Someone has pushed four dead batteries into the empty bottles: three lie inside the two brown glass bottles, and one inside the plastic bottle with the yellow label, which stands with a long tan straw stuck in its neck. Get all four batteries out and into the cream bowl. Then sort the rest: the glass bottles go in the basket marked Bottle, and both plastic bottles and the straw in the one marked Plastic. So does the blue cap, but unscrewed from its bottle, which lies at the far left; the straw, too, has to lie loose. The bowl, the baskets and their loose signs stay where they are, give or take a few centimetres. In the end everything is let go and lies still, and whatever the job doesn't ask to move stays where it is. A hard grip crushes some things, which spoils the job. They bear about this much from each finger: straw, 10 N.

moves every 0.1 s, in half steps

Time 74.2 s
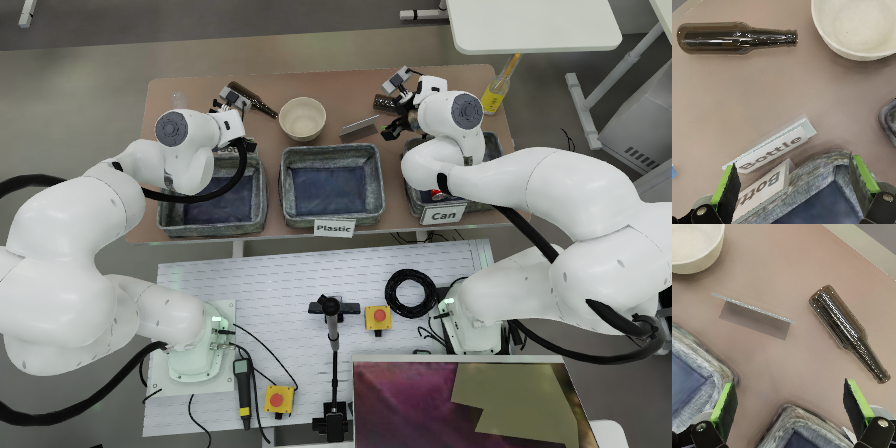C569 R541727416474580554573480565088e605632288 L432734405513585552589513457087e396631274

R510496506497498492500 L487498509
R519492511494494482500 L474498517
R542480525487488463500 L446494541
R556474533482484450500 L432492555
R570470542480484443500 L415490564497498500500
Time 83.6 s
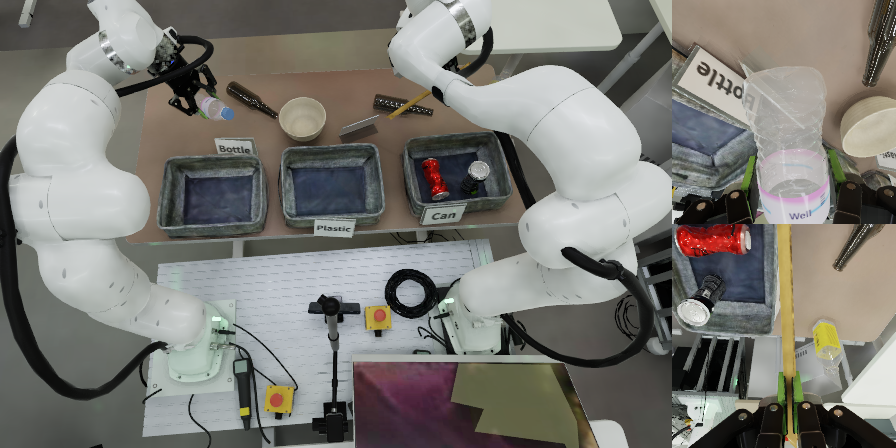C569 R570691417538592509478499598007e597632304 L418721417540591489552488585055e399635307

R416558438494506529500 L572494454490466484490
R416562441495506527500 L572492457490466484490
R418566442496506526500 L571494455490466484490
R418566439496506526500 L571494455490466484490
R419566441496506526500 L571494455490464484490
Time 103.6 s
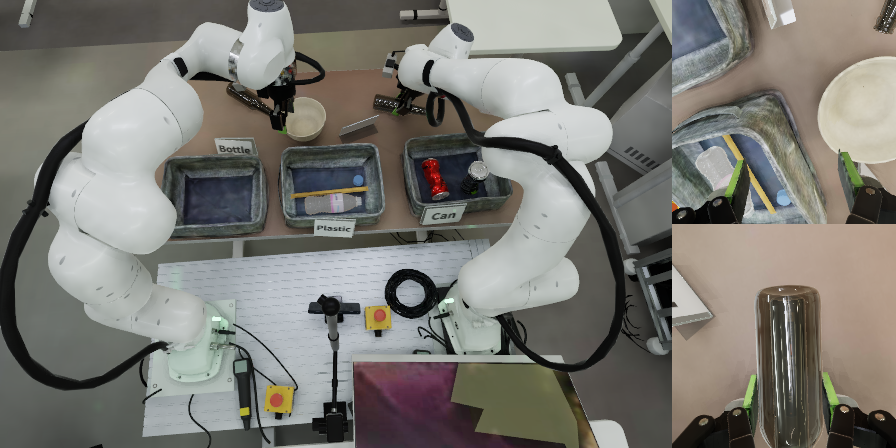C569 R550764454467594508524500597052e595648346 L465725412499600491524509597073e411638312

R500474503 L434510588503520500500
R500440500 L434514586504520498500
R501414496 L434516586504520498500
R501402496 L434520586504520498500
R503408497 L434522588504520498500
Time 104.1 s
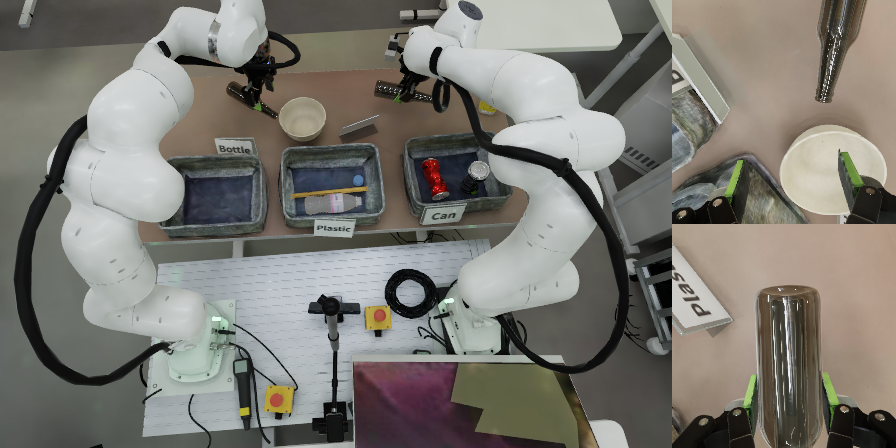C569 R549746454466594508524500597052e595644340 L447730435499600495542505591073e409645326

R503438500 L434522588504520498500
R501460498 L433522587504520498500
R501486498 L435520587504520498500
R501496498 L438518584504518498500
L457512558501514498500
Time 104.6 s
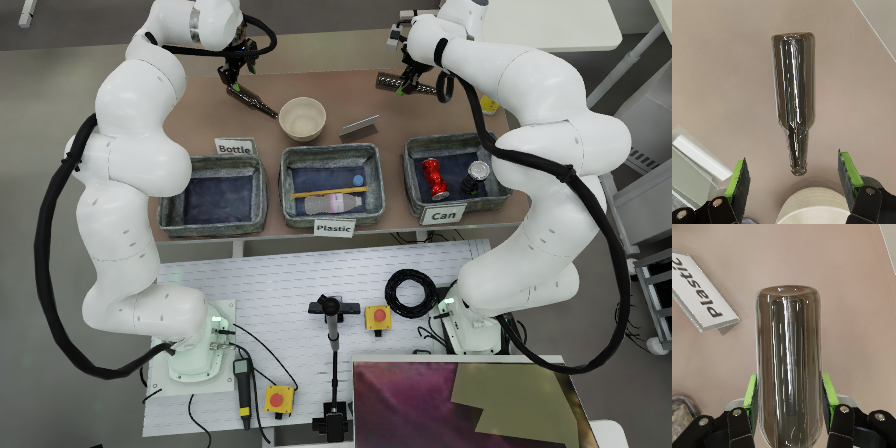C569 R550740455467594508524500597052e596642338 L430737457500600500557501582073e406656339

L471508536500508500500
L491498513
L497496503
L500496497
hold
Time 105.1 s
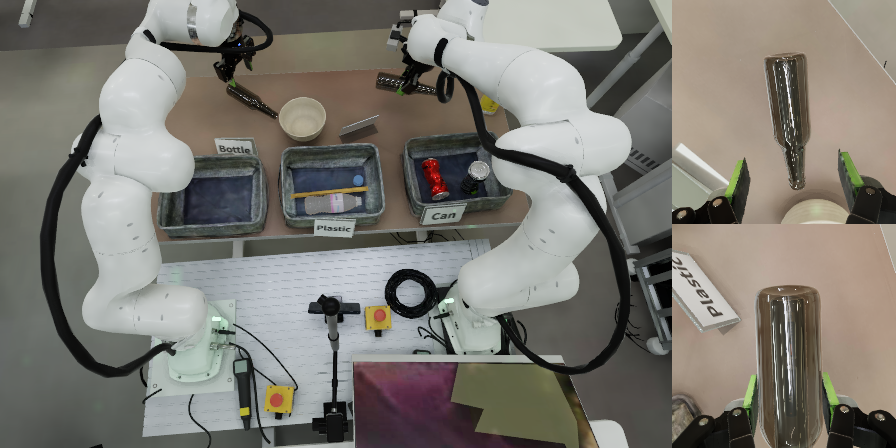C569 R550739454467594508524500597052e596642338 L428737460500600500559501581073e405660343

hold
hold
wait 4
L501520498
L500538500
L502580504
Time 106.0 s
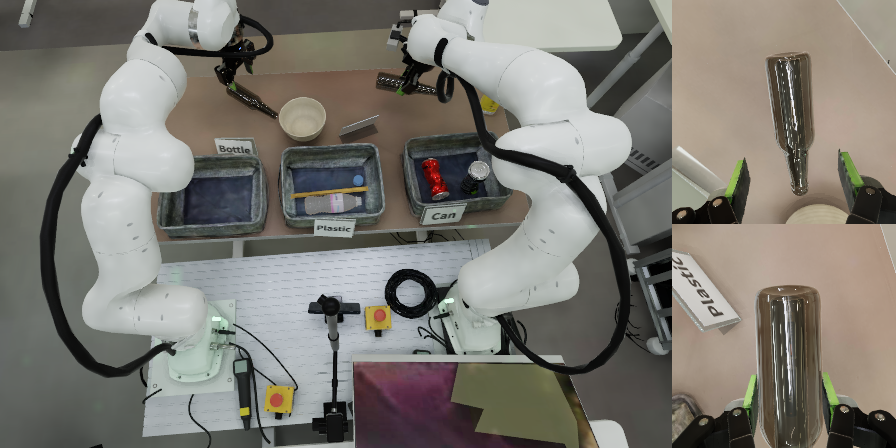C569 R550739454467594508524500597052e596642337 L428742460500600499559501581073e405660343

L502606507
L502606504
L500582506
L500540503
L499522502
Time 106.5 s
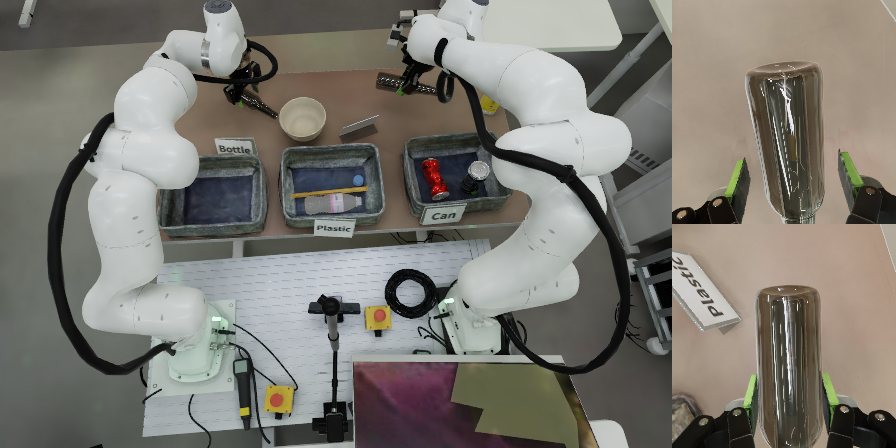C569 R550739454467594508524500597052e596642337 L429762460500600499559501581073e405665346

L499508502502500501460
L499504502502500501460
L499502502500500500460
L499502502500500500460
L499500502500500500460
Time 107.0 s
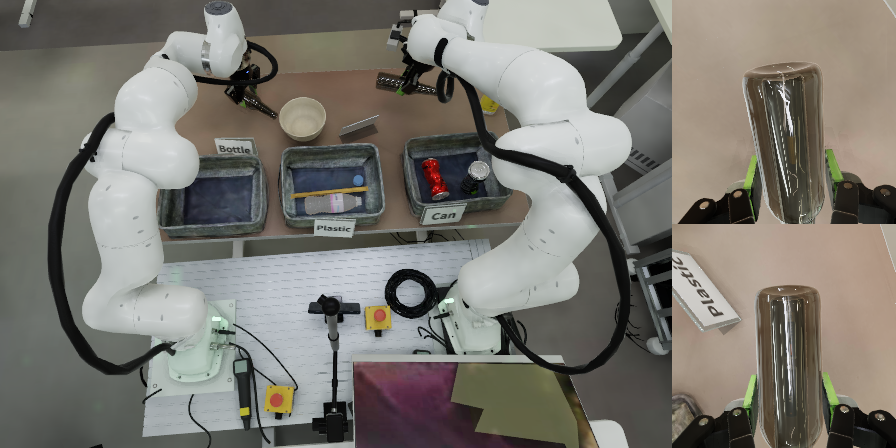C569 R550739454467594508524500597052e596642337 L429763460500600499559500581052e406665347

L499500502500500500460
L499500502500500500460
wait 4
L502488501
L500476500
L500440500
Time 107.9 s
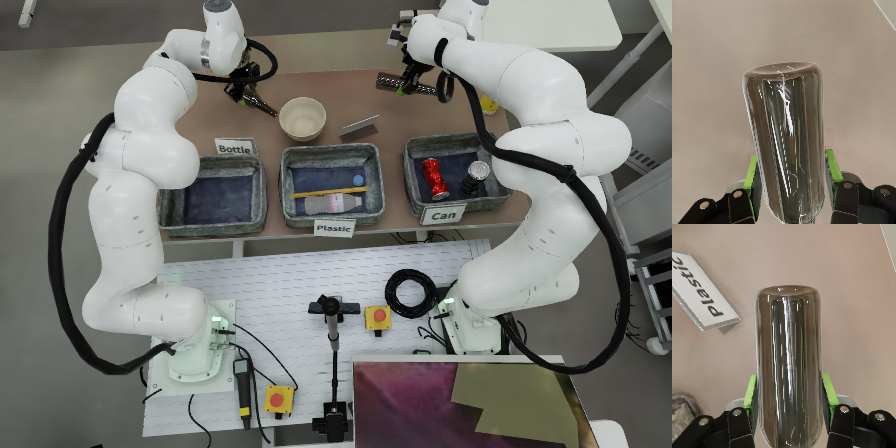C569 R550739454467594508524500597052e596642337 L428760461500600499559500581052e406664346

L500414497
L500400497
L500408497
L498440499
L498460499
